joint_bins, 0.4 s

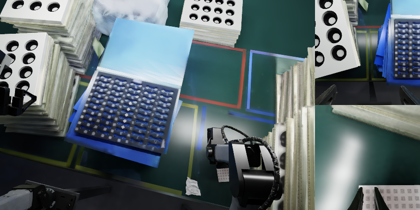R joints 9 132 50 -5 35 82, 318 -356 21, 15 -56 -81, -96 -27 1, 19. L joints 13 77 99 -84 7 12, 275 354 455, 47 -2 -88, -1 -100 2, 93. Camera 152 -64 943, 35 8 -93, 22 -97 0

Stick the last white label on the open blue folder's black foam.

129 131 127 131 128 129 55 128 128 128 128 128 128 255
